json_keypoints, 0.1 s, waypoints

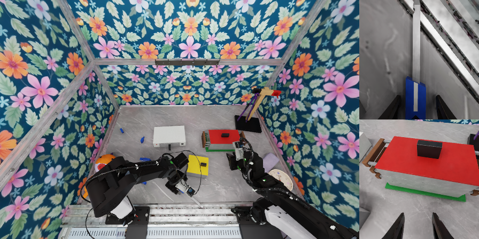R 272 -228 105, 80 17 -57, 21 -98 0, 36. L 114 53 19, -27 -34 -90, -78 63 0, 48. Camera -44 63 804, 63 0 -77, 0 -100 0
{"right": {"points": [176.0, -248.4, 173.2, 266.4, -200.4, 104.6, 278.1, -255.4, 104.6]}, "left": {"points": [146.9, 93.7, 127.4, 87.9, 74.8, 19.0, 140.9, 31.6, 19.3]}}

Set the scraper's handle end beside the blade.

{"right": {"points": [175.8, -249.1, 172.6, 266.1, -200.2, 104.2, 278.0, -255.8, 104.0]}, "left": {"points": [149.0, 91.6, 121.3, 89.8, 72.7, 13.2, 143.0, 29.7, 13.1]}}
